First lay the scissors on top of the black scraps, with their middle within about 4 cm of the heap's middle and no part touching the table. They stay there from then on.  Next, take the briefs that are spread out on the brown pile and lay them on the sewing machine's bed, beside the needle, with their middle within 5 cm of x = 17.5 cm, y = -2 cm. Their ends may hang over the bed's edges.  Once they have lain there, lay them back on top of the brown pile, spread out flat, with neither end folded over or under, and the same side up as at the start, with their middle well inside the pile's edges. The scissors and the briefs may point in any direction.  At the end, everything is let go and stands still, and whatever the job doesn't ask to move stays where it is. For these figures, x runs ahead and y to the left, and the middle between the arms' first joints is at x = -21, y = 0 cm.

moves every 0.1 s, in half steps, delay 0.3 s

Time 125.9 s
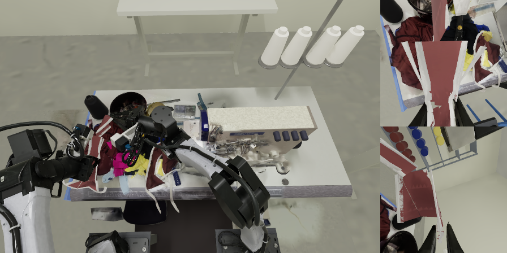C562 R438637331403496523511405530011 L424649299512587548597499476031

R500504502
R500504502
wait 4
R500508500494500500500 L500500502
R500512498488500501500
R502522498476500504500 L500498504
R502530498468500504500 L502498504
R502540500454500503500 L502498506
R504546500446500504500 L503496508500498500490
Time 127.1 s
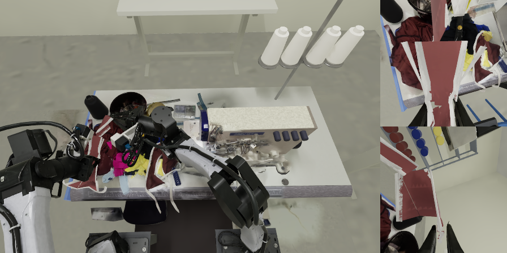C562 R438637331403495523512406533011 L424650299512587548597499476031

R504548500440500504500 L503494510
R504552498436500504500 L503494510500496498490
R504552496434498504500 L503492510
R505550492432498504500 L501490512502494500490
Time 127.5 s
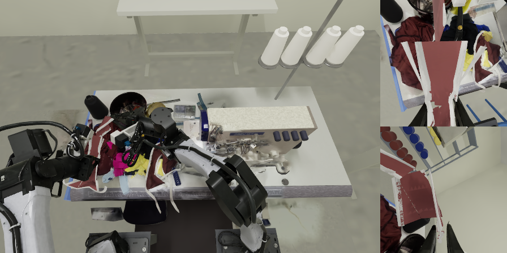C562 R437640331403497524515415550011 L425650300513587547597499476031

R503550490432498504500 L501490512502494502490
R503548486432498504500 L501490512502494502490
R503548482432498504500 L501490512502494502490
R503548478432498504500 L499488512500494502490
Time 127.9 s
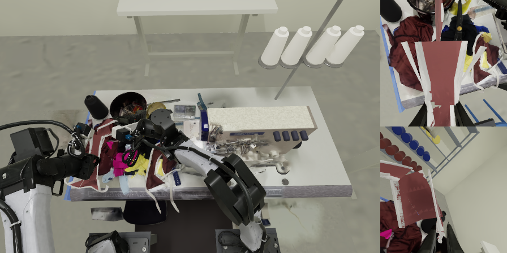C562 R437644331403500524517430569011 L425650300513587547597498478031

R500546474432498504500 L499488512500494502490
R500544470434496504500 L499488512
R502540468438496504500 L501490510
R504536464440496504500 L501488510
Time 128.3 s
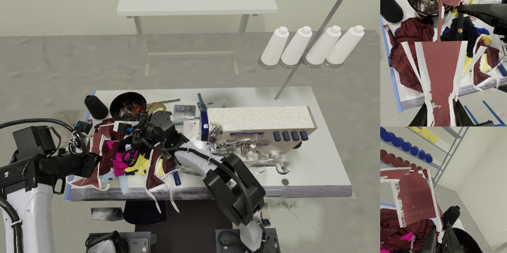C562 R438648330403504524520456588012 L425650302512587547598498479031

R505530460448496501500 L501488510502496502490
R507522457454498501500 L501486510504496502490
R509512455464498502500 L501484510504496502490
R513504457470498502500 L503482510506496502490
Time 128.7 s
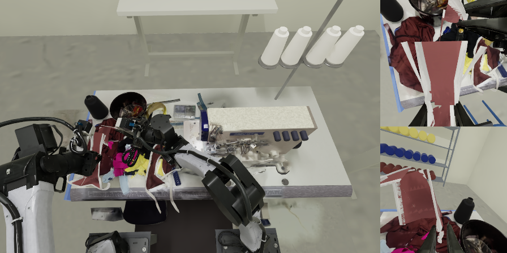C562 R437652328403507523521478595012 L425650302511588547598498480031

R513500457478498501500 L503482512506498502490
R511498459482496501500 L503482512506498500490
R509496461488496501500 L501482510506498502490
R507496459490494501500 L501486508506500500490
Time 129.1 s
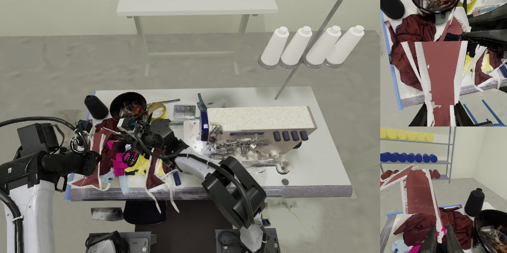C562 R438655324403510523522495597012 L425650302510589545598498482031

R507500457492494499500 L500490506
R505502460494492498500 L500492504
R505502460496492498500 L502494504
R505504458496492498500 L502498502
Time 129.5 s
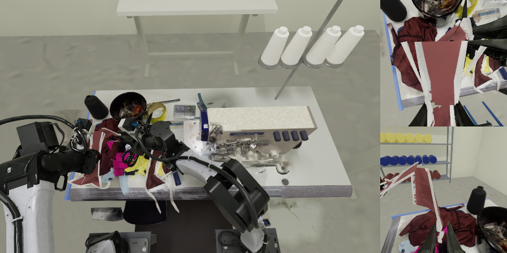C562 R439654322403510524524500597012 L425649303509588547599499483031

R503506458496492496500
R503506462496492496500
R504504466496492496500 L504498502
R504506466496490496500 L504500502
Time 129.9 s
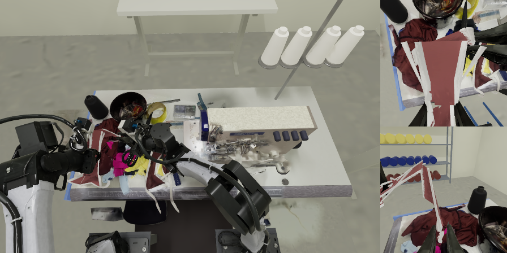C562 R439654321403509524524500597012 L425648303509587548599500483031

R504504464496490496500
R504506464496490496500
R502506470496490498500
R501506480498492498500
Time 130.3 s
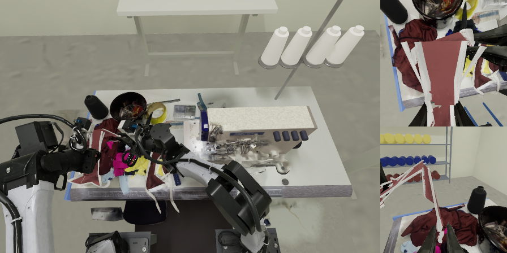C562 R439654321404510525525500597012 L425648303509587548599499483031

R499506486498494498500
R499504490
R498496494
R498492496
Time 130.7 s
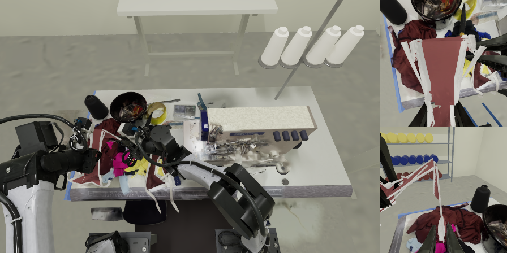C562 R439655318403512522522501597011 L426648304510587548598499483031

R498492498
R498492500
R500494500
R498494500
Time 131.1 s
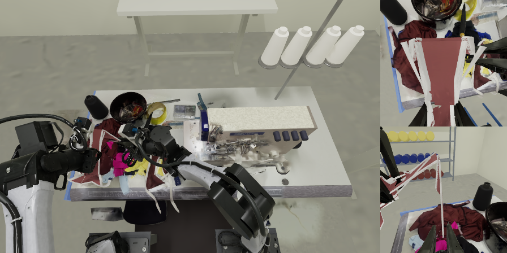C562 R439655317403512521521502598011 L426648304510587548598499483031

R500494500
R500494500
R500494502
R500494502
R500496502
R500496502
R500496502
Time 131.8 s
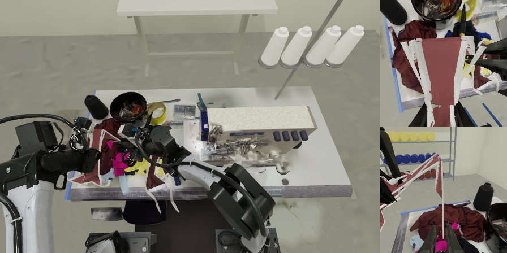C562 R439655317403512521521502598011 L426648304510587548598499483031

hold
hold
hold
hold
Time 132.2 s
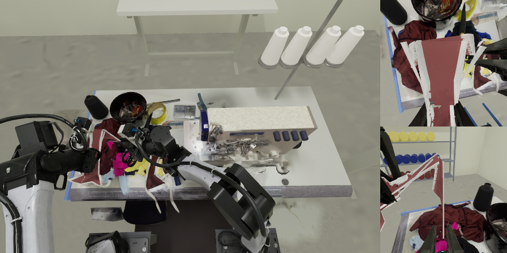C562 R439655317403512521521502598011 L426648304510587548598499483031

R500498502500500502514
hold
R500500502500500500496
R500502502500500500495
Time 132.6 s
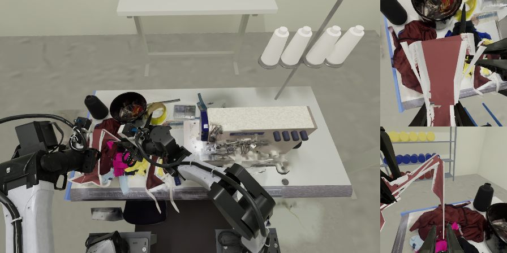C562 R439655317403512521521501598014 L426648304510587548598499483031

R500502502500500500495
hold
hold
hold
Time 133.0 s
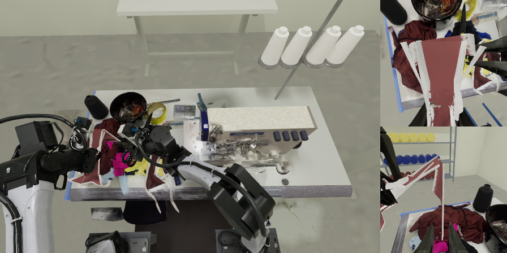C562 R439654317403511521521501598017 L426648304510587548598499483031

hold
hold
R500502502500500500514
R500502502500500500514
R500502502500500500508
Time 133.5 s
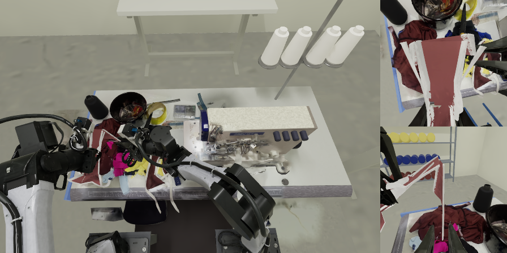C562 R439654317403511521521501598015 L425648304509587548598499483031

hold
hold
hold
R516502497500502500507
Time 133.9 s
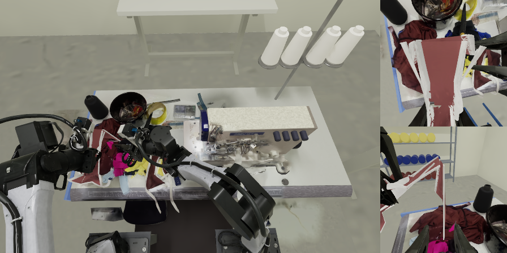C562 R439654317403511521521501598029 L425648304509587548598499483031

R534502494500500500507
R557502484498500498507
R575500481
R583484479500506498505 L476518504498498500490
R585480474500508498500 L453534511498496502490
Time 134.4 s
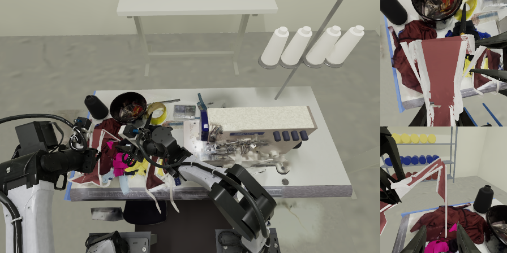C562 R442654315403511520520501598037 L425648304509587548598499483031

R559488480500506498500 L459532511
R555494482498508496500 L457536511498500500490
R559504482496508494500 L449536513
R559504484496510494500 L449538513500502500490
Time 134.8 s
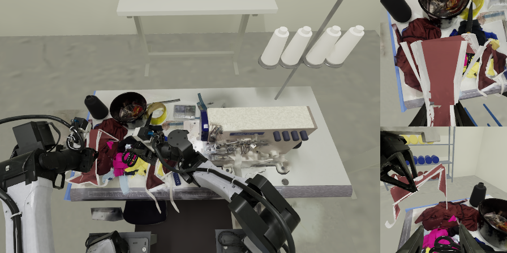C562 R454649312403509523523500597042 L420652305507588547599499486031

R542500491500508496500 L453544513498504498490
R522512495498504496500 L449542517500504500490
R514524499496504494500 L457536517
R512526501496504494500 L463544522500504498490
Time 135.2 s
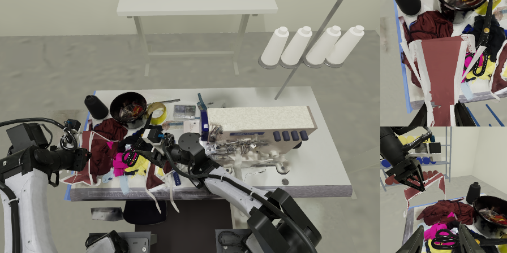C562 R460646310404509526526500597042 L412657306505589546599500489031

R512524501496504494500 L468548530
R512524501496504494500 L479560539500502498490
R510518501 L493564541
R506506502 L503560544
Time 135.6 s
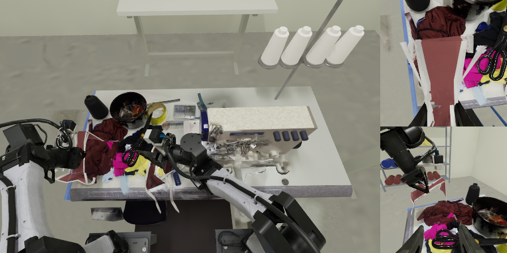C562 R461646309404510526526501596042 L403665311503589545599501490031

L507558548496502496490
L509552551494500496490
L508544554492498499490
L504528564492496501490
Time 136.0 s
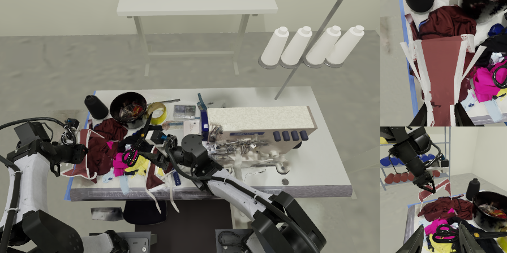C562 R462648309404512527527502596042 L401675318504589545599501488031

L499514572494496504490
L496500554498496504490
L497502546498496504490
L495502544496496504490
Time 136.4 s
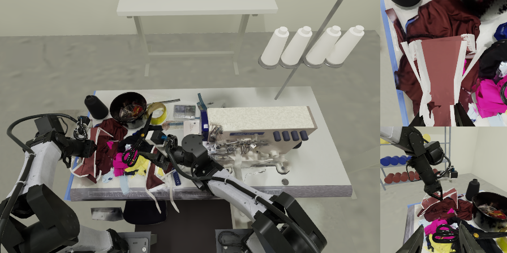C562 R462648309404512527527501596042 L403684327506592538599499487031

L498504538
L500506532494496502490
L498504530494496502490
L498502532
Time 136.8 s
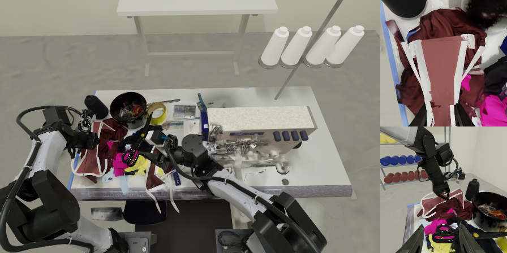C562 R462648309404512527527501596042 L403686333505593535599500487031

L500500524
L499498520498498502490
L500498524498498502490
L500500526496498502490
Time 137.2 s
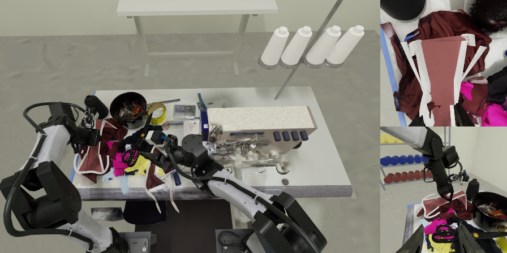C562 R462648309404512527527501596042 L403688335504595532599500488031

L502504524
L499502522498498502490
L499496518
L499492514
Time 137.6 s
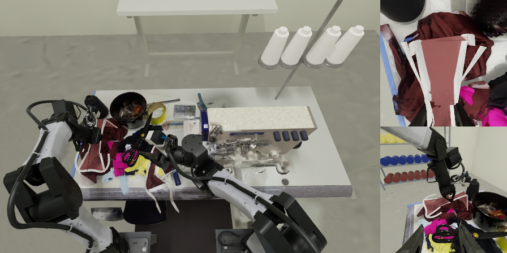C562 R462648309404512527527501596042 L403690337504596529599500488031

L499492512
L499494512
L501494512
L501494510
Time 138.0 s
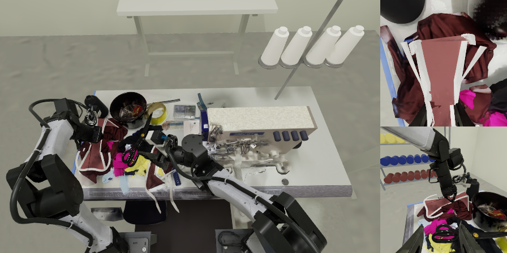C562 R462648309404512527527501596042 L403690338503596529599500488031

L500496506
hold
hold
hold
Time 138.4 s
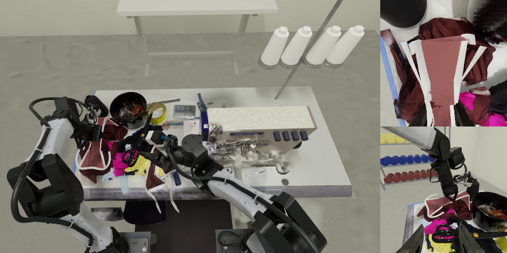C562 R462648309404512527527501596042 L403689340503596529599501489031

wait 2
L499502492498502498490
L499506486
L500506476498500498490
L502508466496500498490
L503508458
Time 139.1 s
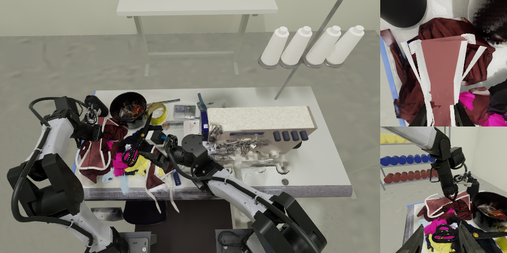C562 R462648309404512527527501596042 L403689339503596529599500489031

L501500458498498500490
L499500460
L498500470
L496500472
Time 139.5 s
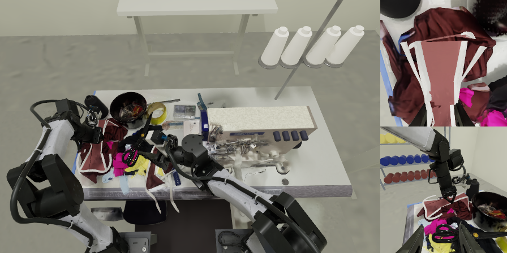C562 R462648309404512527527501596042 L404691336504596526599499489031

L496500470498500502490
L496502466
L496502466
L496502468498500502490
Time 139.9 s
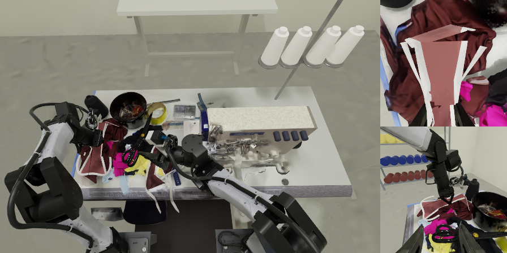C562 R462648309404512527527501596042 L404691333504597525600499490031

L494498476
L495498480
L495496482
L495496482
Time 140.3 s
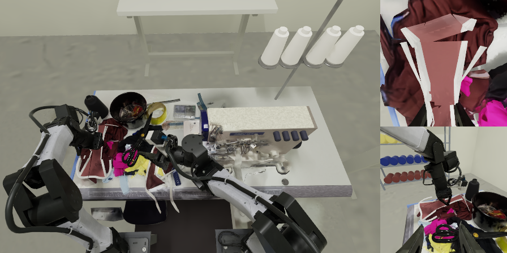C562 R462648309404512527527501596042 L404692331504597524600498491031

L495496484
L495496484
L493494490
L496492496
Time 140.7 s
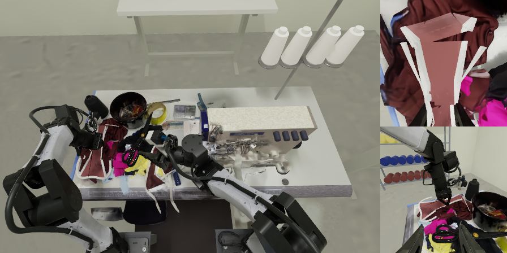C562 R462648309404512527527501596042 L404692330504597524600498491031

L496492500
L500494502
hold
hold
